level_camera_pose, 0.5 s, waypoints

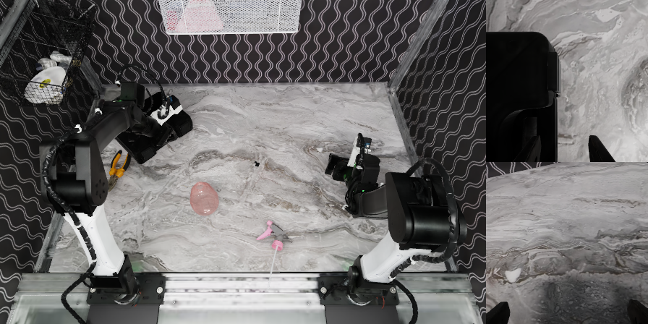R 313 811 484, 8 49 87, 98 12 -16, 93. L -255 774 566, 37 86 35, 71 -2 -71, 40. Camera 852, -2 86 51, 100 2 0
R578703371508549587598512484093 L436694391537586535571498429040

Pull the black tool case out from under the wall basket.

L435694393540584537570499428041
